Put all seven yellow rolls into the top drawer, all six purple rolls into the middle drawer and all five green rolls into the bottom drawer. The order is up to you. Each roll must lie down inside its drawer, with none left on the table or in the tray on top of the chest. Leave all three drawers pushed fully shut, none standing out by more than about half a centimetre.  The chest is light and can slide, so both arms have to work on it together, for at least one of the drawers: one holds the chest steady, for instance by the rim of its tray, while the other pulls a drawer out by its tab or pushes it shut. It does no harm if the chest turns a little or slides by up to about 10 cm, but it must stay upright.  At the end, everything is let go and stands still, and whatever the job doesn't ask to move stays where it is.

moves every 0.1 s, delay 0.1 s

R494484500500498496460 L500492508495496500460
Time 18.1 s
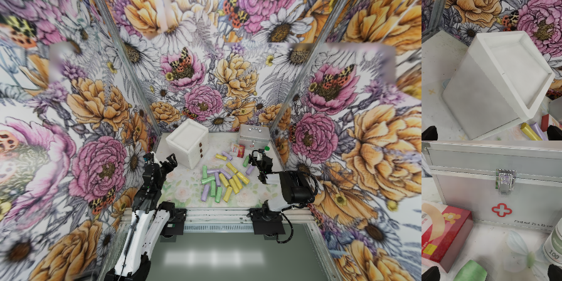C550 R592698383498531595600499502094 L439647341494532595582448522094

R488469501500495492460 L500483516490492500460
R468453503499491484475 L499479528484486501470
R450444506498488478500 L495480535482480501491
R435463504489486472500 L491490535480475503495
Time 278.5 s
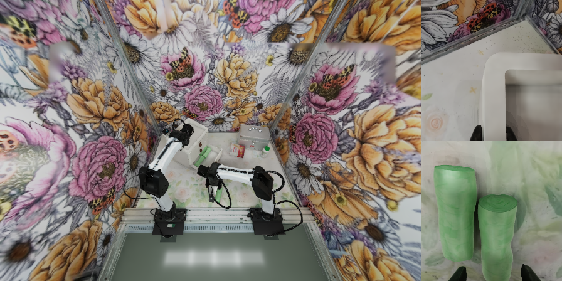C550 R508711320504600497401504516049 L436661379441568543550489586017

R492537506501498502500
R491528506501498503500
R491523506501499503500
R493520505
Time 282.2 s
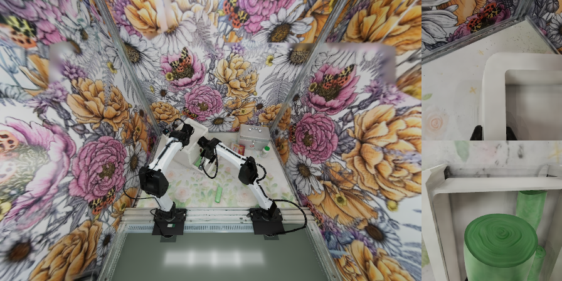C550 R493698366481598508414479547027 L436661379441568543550489586017

R498495502
R498495501
R499495500
R499496500
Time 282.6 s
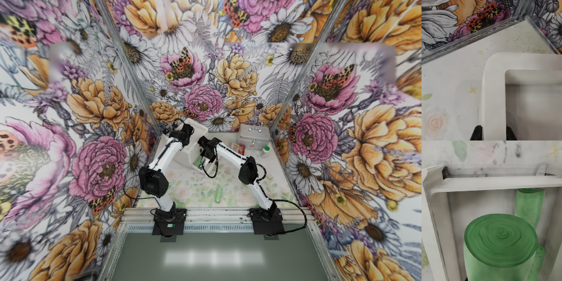C550 R493698366480598508415478548027 L436661379441568543550489586017

R499496500
R499496500
R500496500
R500497500
R500497500
R500498500
R500497500
R500498500
R500498500
R500498500
R500498500
R500498500
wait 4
R494514501
R487528503
R484541505
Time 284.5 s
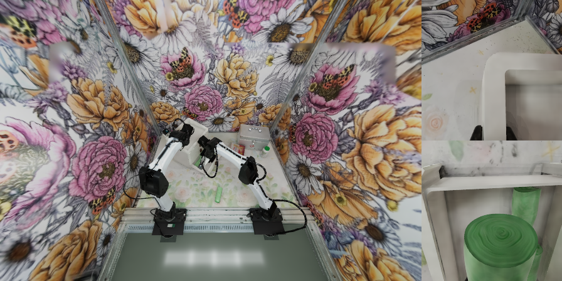C550 R492697367478597509415476547027 L436661379441568543550489586017

R484553504
R486560502497501496490
R489559500497501496490
R491551499497501496490
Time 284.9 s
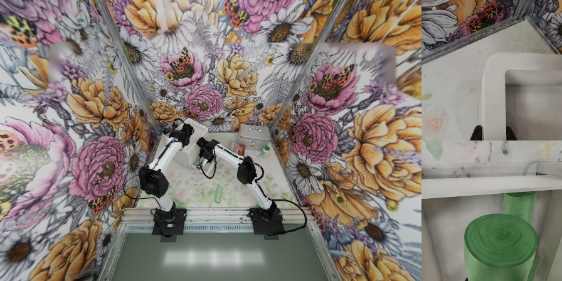C550 R488704369476597511416474547027 L436661379441568543550489586017

R493543499498501497490
R495536499498501497490
R497533497498501497490
R500529495497500496516
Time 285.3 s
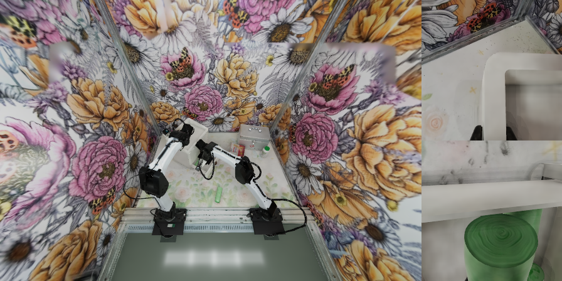C550 R486709371475596512416473547027 L436661379441568543550489586017

R501527494497500495516
R501524494497500495513
R501522494497500495500
R502515493497500495500
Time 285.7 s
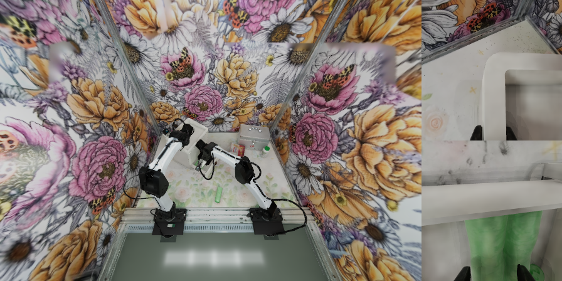C550 R486710371475596512416473547042 L436661379441568543550489586017

R503507493497500495500
R505499492497500495500
R507494491497500495500
R509487490497500495500
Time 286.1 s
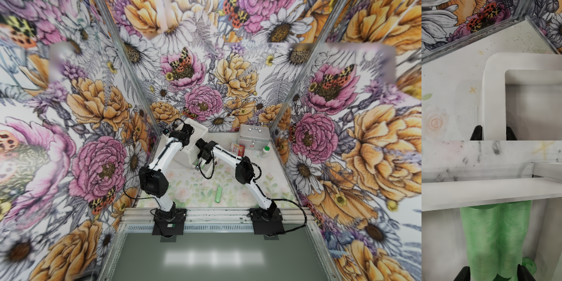C550 R486706371474596513416472547043 L436661379441568543550489586017

R511478489497500495500
R515468481496499494519
R520464472494497493519
R530467452491494490510
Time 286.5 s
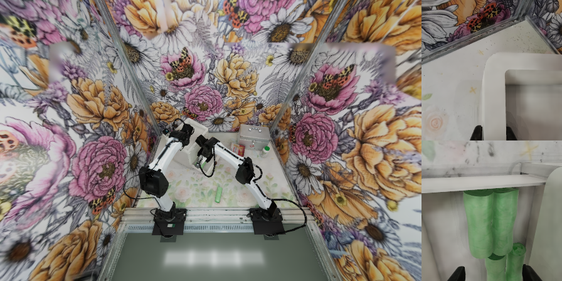C550 R487695369475596512416472547056 L436661379441568543550489586017

R538466435489491488500
R541475424489489488500
R540486422488489490500
R538508427488489490500
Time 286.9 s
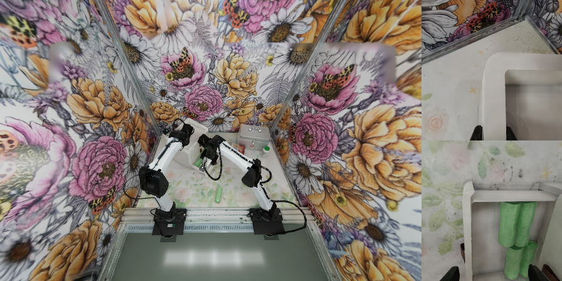C550 R498682352481598504411481543061 L436661379441568543550489586017

R534522433488490490500
R530536439489490491500
R526542442490490493500
R522548448491490496500
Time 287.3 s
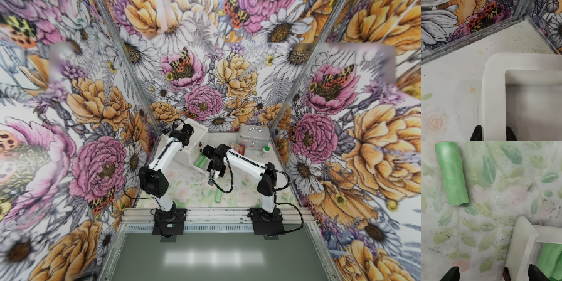C550 R509684333491599493407494536061 L436661379441568543550489586017

R518550455492491497500
R510546468493493499500
R503540478495495500500
R498527488497497501500
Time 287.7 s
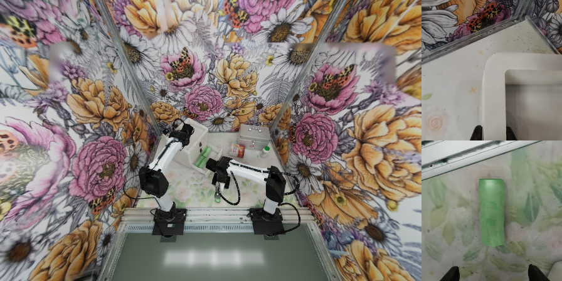C550 R518698317498599483404502528061 L436661379441568543550489586017

R498516492498498501500
R499509494
R502508493498498498500
R504508492497498497500
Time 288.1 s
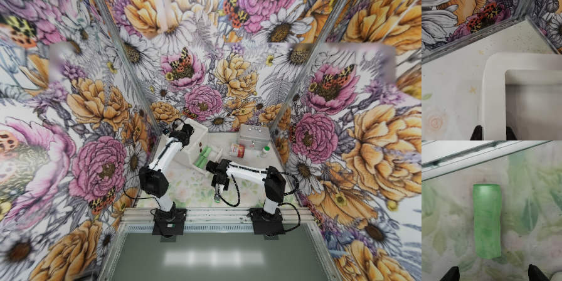C550 R516702316495598483404499527061 L436661379441568543550489586017

R505509492497498497500
R505508493497498497500
R505507495498499497500
R502504497
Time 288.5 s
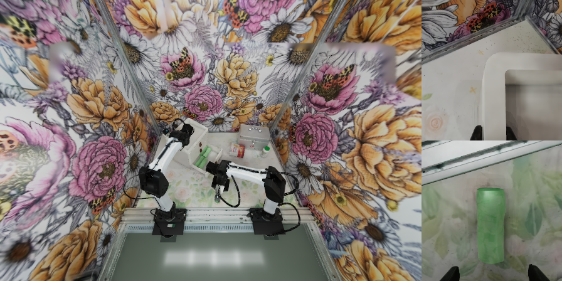C550 R517703315496598482403501525061 L436661379441568543550489586017

R502504498
R502503499
R502503499
R502503500
R502503500
R501502500
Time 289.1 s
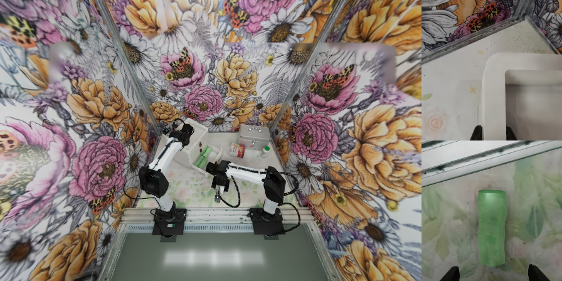C550 R517704314497598481403501525061 L436661379441568543550489586017

hold
hold
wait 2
R500515497
R499530493500502501500
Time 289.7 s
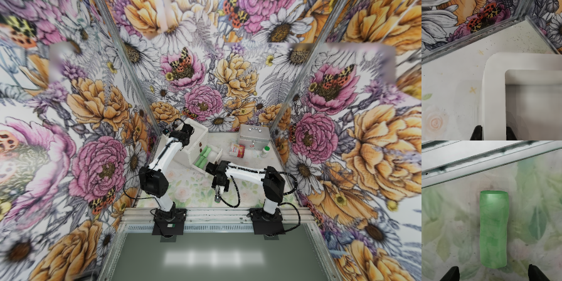C550 R518705314498598481403503525061 L436661379441568543550489586017

R497542493
R492544496501502503500
R486535502503502505500
R485526504503502506500
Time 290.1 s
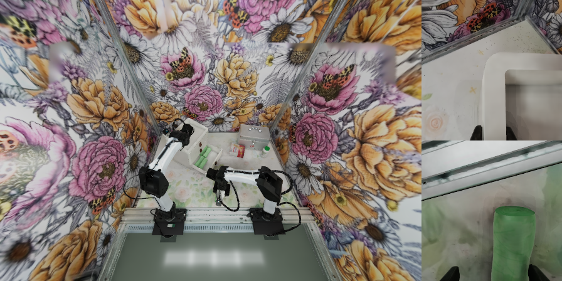C550 R521717311502598478403508525061 L436661379441568543550489586017

R486518504503501506500
R488514504502501505500
R491509503502501504500
R492506502502501503500
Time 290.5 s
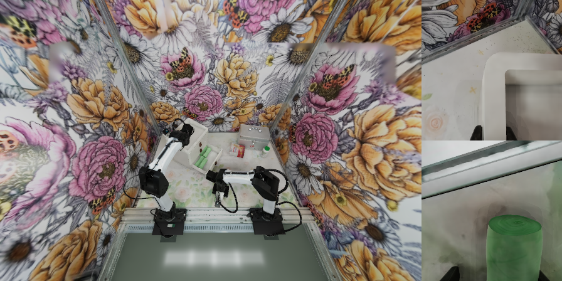C550 R519723311500598480403505525061 L436661379441568543550489586017

R493504502501501503460
R493503502501501503460
R495501501501501502467
R497499501501501501485
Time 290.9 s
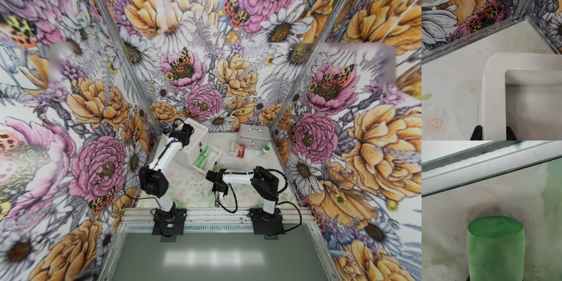C550 R518724311498598480403504525025 L436661379441568543550489586017

R497497501501501501485
R497495501501501501486
R497484501
R497473501
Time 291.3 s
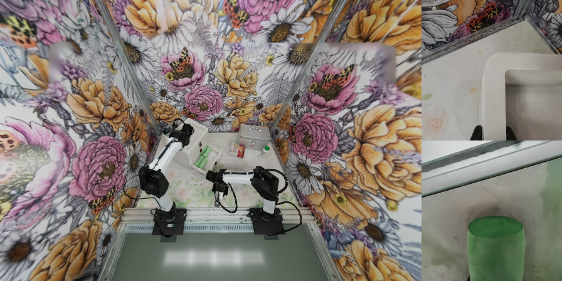C550 R518724311498598480403504526025 L436661379441568543550489586017

R497459506502509500490
R496449511503517500490
R499444523505534499490
R505445534506547496490
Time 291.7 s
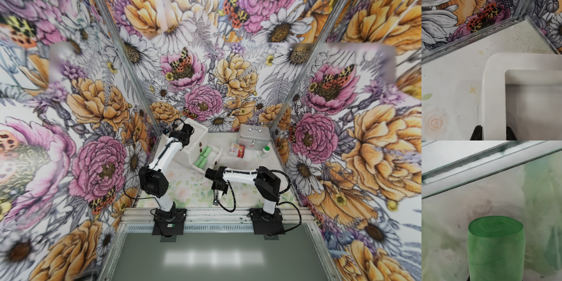C550 R516715312498598480406505534025 L436661379441568543550489586017

R509451542506558494490
R510455546506563494490
R509460545506564495490
R508464545506565496490
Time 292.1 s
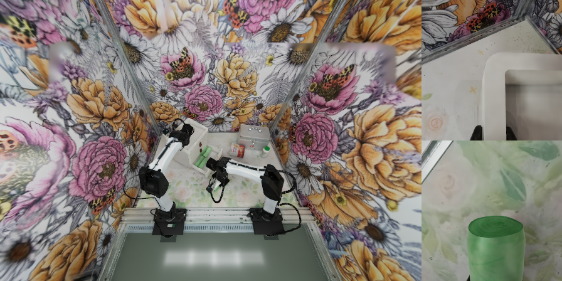C550 R516704322494599486430506571025 L436661379441568543550489586017

R506469546505566498490
R505475546504567498490
R504481548504567500490
R502482548504567501490
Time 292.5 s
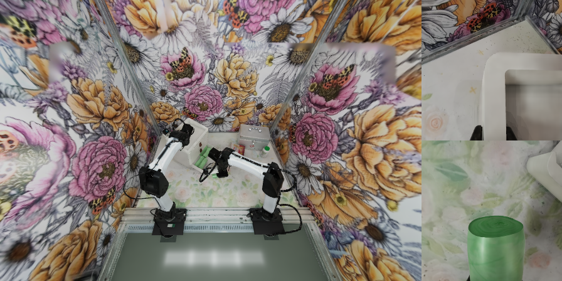C550 R517694337490599496493504600025 L436661379441568543550489586017

R501483550504567503490
R499483552505567505490
R498486553505567506490
R497488554505568507490
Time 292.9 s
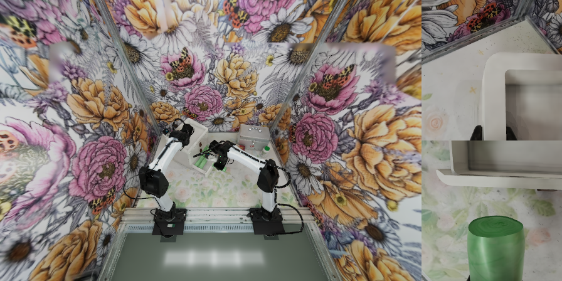C550 R516691351488599503553503585025 L436661379441568543550489586017

R495491556505567509490
R495493557505567511490
R495496559505567512490
R494498561505567513490
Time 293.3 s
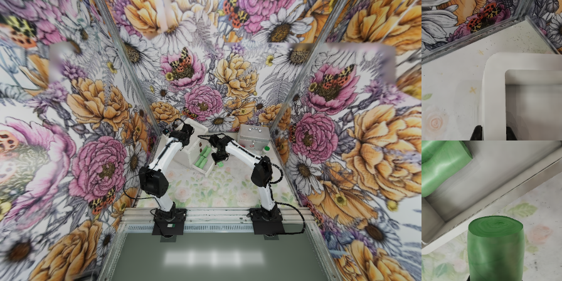C550 R515691365487599511593508537025 L436661379441568543550489586017

R491502563506564514490
R490505562506562514490
R491506552506551513490
R492505544507542511490
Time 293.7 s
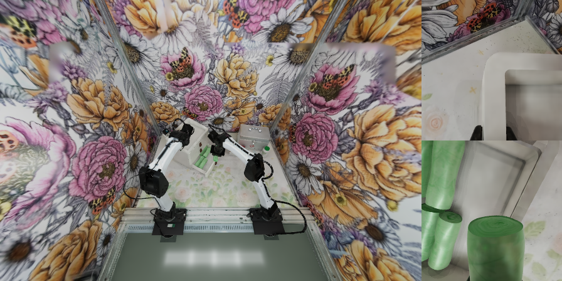C550 R512695379487598518596517479025 L436661379441568543550489586017

R496499531507528508490
R498492525508517505490
R500487522509510504490
R501487521509507503490
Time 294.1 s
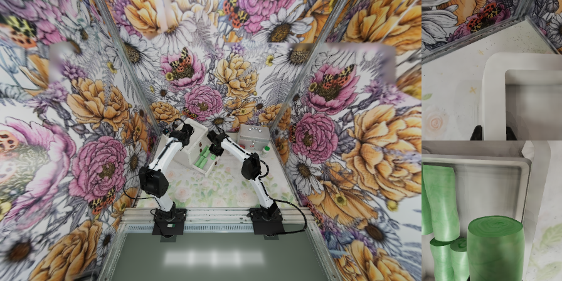C550 R510699383488597520587520456025 L436661379441568543550489586017

R501487520508505502490
R502488519508504501490
R502489516507503501490
R502495510505502500490
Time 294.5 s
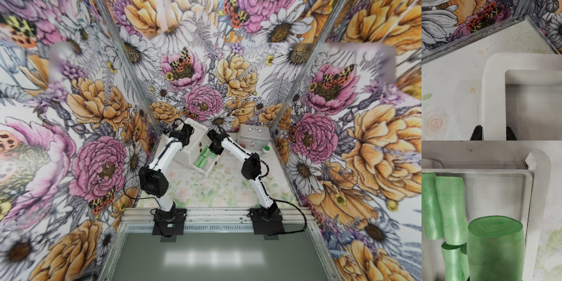C550 R510697386486596524585524453025 L436661379441568543550489586017

R501498505
hold
hold
hold
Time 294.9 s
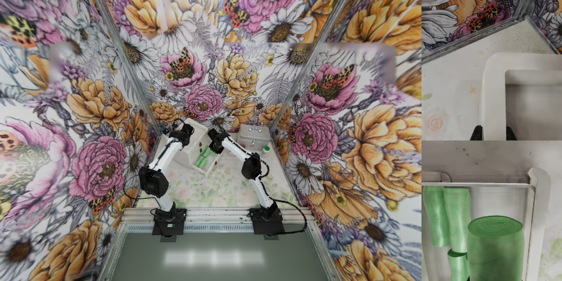C550 R510696389487595528584526452025 L436661379441568543550489586017

hold
R500500498
R500500498
R500500498
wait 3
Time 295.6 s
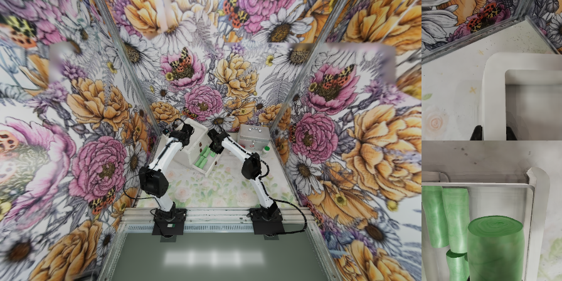C550 R511697389487595528584525452025 L436661379441568543550489586017

R499498499
R495509504
R491521509
R488533513
R485544515
R486545514
R486537513
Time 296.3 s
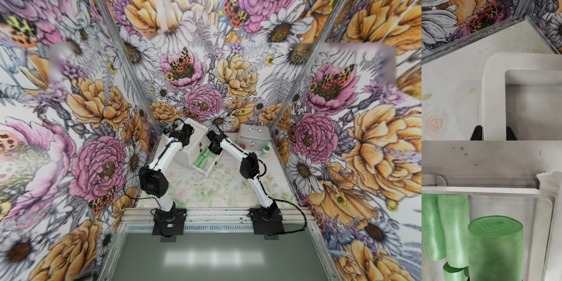C550 R508705391488595528584525452025 L436661379441568543550489586017

R486525512
R486517512
R487516510
R489517507
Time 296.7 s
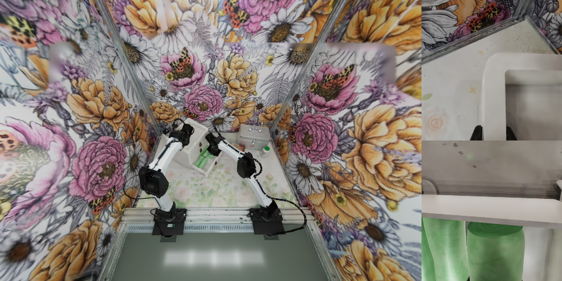C550 R506712395488595528584525452025 L436661379441568543550489586017

R492516504
R493513502
R494507501500499501518
R494504501500499501518
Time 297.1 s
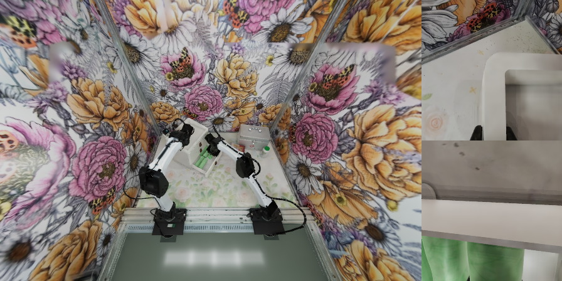C550 R505715396487595528584525452026 L436661379441568543550489586017

R494503500499499500514
R495501499
R494494498499499501500
R496492495499499501500
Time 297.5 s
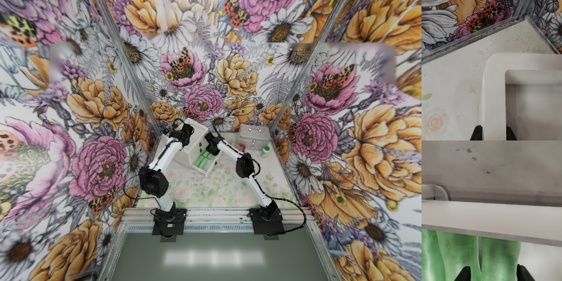C550 R504713397486594530584528453042 L436661379441568543550489586017

R494485493499499503500
R492474493500499505500
R489459493502498507505
R487443493505496509505
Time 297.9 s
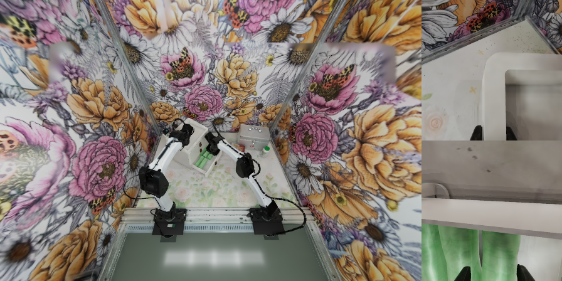C550 R504712397485594529583528452043 L436661379441568543550489586017

R491434489508488510500
R497434484511480509500
R503444479513472508500
R505453481516468508500
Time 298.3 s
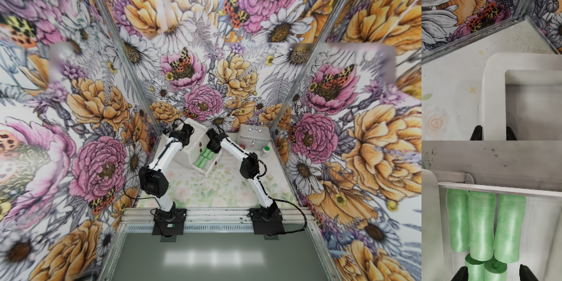C550 R504696393477591533585536462046 L436661379441568543550489586017

R506464482519466508500
R509470484522465508500
R510476484525465508500
R509477484528464509500
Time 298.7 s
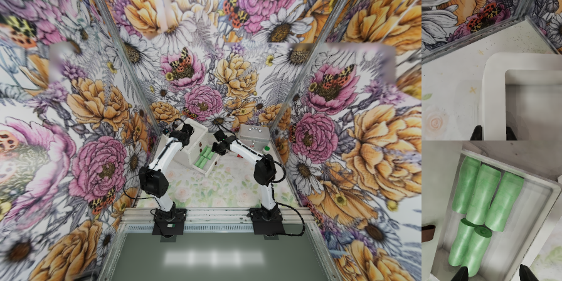C550 R511689383463586534591542493046 L436661379441568543550489586017

R508484484532464509500
R507490485534463509500
R506499486538463508500
R503503488541463509500
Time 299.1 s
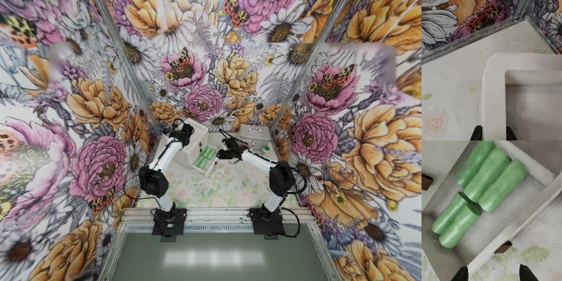C550 R520691373448577538585543530046 L436661379441568543550489586017

R499507491543465508500
R495507495544466509500
R489506501545469509500
R486506504544472509500
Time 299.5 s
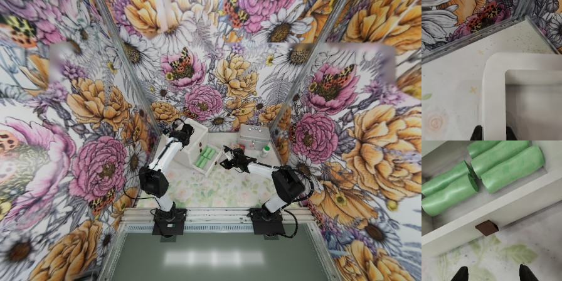C550 R525703366434563541570531565046 L436661379441568543550489586017

R480506509540477508500
R478506511535481507500
R481494511527486507500
R485484508520490506500
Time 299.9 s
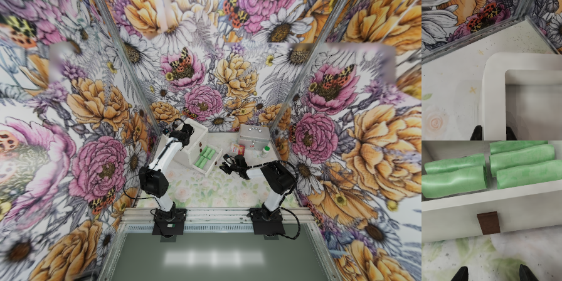C550 R523712366425551543556514582046 L436661379441568543550489586017

R489481505514493505500
R491486502508495504500
R493492500505495503500
R494494499503496503500
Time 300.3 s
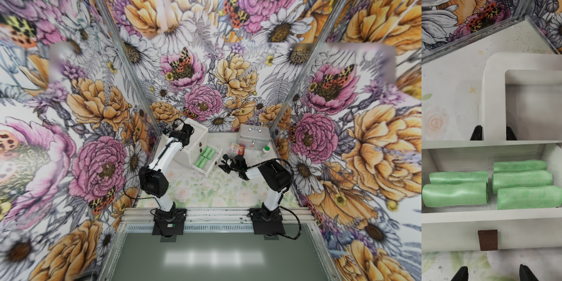C550 R521709368421542545551503586046 L436661379441568543550489586017

R496496499502497502500
R497499499
R498502499
R499503500
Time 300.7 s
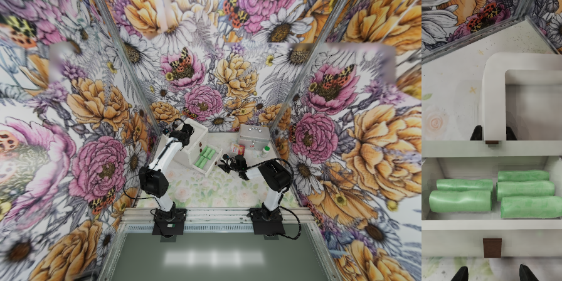C550 R520707368419538544548502587046 L436661379441568543550489586017

R500502501
hold
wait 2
R497507502
R493514504
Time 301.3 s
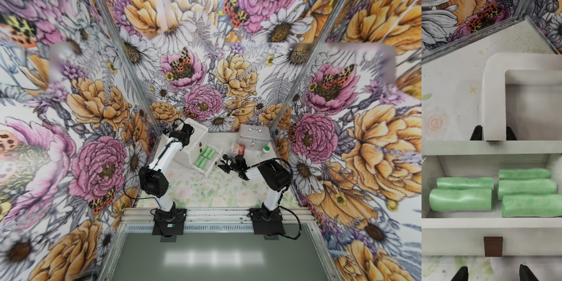C550 R520708368419539544548502588046 L436661379441568543550489586017

R490515507
R486510509
R482500511503501501500
R481497512503501501500
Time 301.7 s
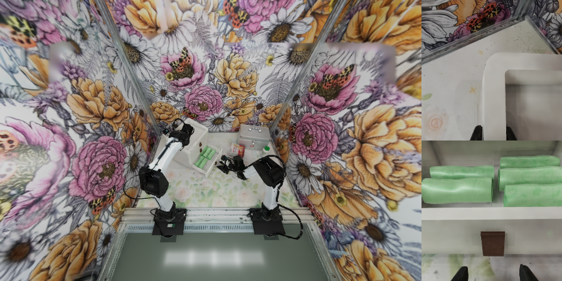C550 R518714369419541542548503588046 L436661379441568543550489586017

R482497512
R483499511
R480501512
R476502514
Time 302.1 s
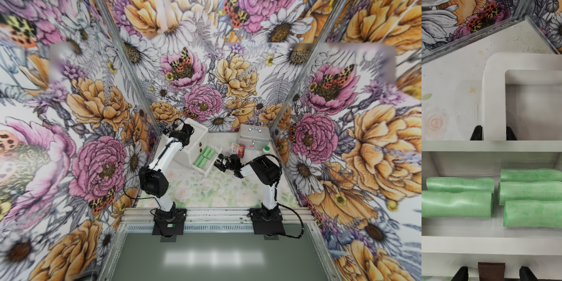C550 R512713373418538543547501588046 L436661379441568543550489586017

R469502518
R464502521498503500500
R460503523498503499500
R459503523498503499500
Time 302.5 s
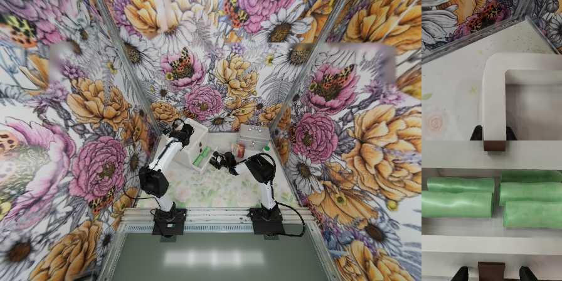C550 R501713379418537543546500589046 L436661379441568543550489586017

R464504521498503499500
R468505518497503499500
R476506514497503498500
R480507510497503498500
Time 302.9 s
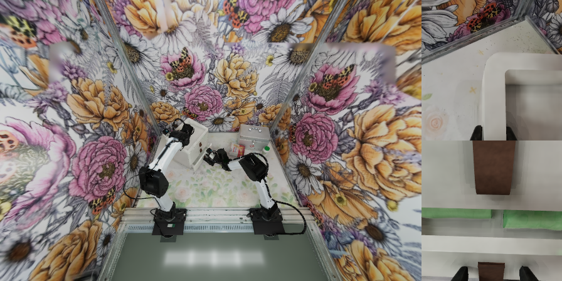C550 R489712386417536543546500589046 L436661379441568543550489586017

R485507507497503498500
R487507506497503498500
R489507505497502498500
R490507504497502498500
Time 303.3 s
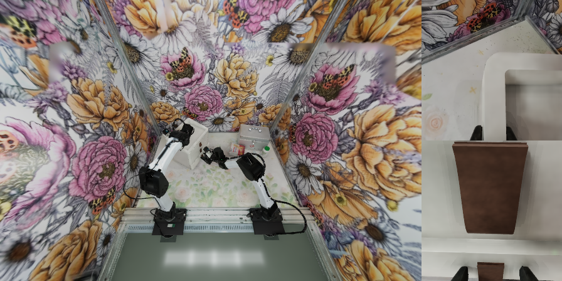C550 R484712389418537543546500589046 L436661379441568543550489586017

R493507502497502498500
R496507500498502499500
R497507499498502499500
R497507499498502499500
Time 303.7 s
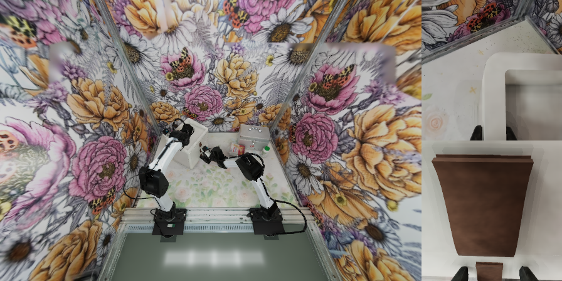C550 R482712390418538543546500589046 L436661379441568543550489586017

R497506499498502499500
R498504499
R498503499
R499502500
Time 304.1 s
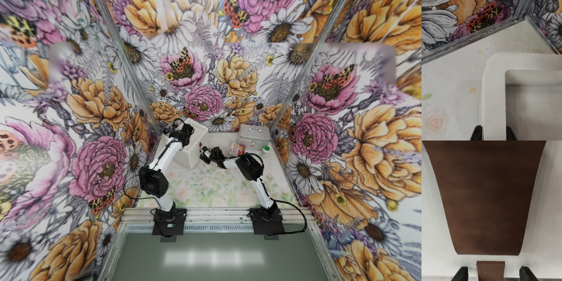C550 R482714390419539543547501588046 L436661379441568543550489586017

hold
hold
hold
hold
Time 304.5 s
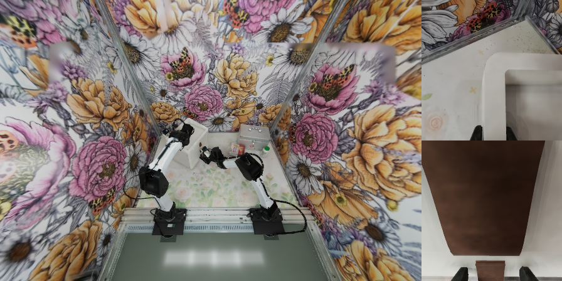C550 R482714390419539544548502588046 L436661379441568543550489586017

hold
R511497493 L500500500500500500529
R522495486 L500499500500500500529
R534486480 L501504498497501500521
R540467481502500502500 L503527490483504501500
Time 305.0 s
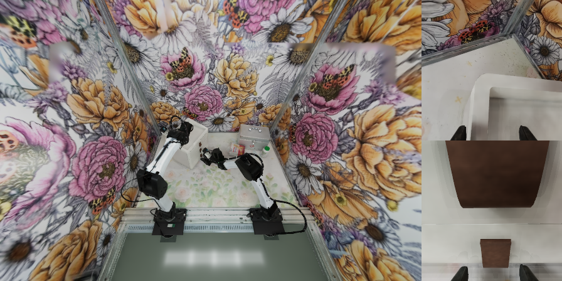C550 R485719386421543542548503587046 L435652382439560552545472585045

R535443487506500505500 L508530486477505502500
R533435491507500506500 L513516483477505502500
R526445492506499504500 L519500478479505501500
R522460490504498502500 L524493474479505502500
